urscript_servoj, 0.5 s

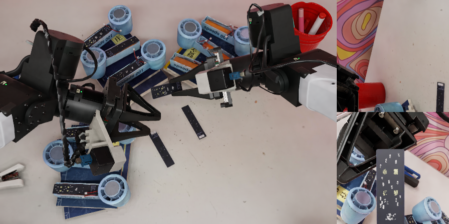R joints 21 93 62 -14 -69 -75, 292 -29 215, -9 96 -25, 83 21 52, 18. L joints -28 82 56 -24 58 118, 231 24 199, -9 -91 -41, -26 42 -87, 43. Camera -2 -3 711, 44 -2 -90, -2 -100 1
servoj([0.3677, 1.6193, 1.0887, -0.2463, -1.2036, -1.3088]) # right
rq_move(205) # right
servoj([-0.4862, 1.4351, 0.9738, -0.4168, 1.0036, 2.0559]) # left
rq_move(136) # left

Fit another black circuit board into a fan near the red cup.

servoj([0.3657, 1.6986, 1.3533, -0.7305, -0.9322, -1.2357]) # right
rq_move(255) # right
servoj([-0.6117, 1.5306, 1.1350, -0.7114, 0.6899, 2.0278]) # left
rq_move(135) # left
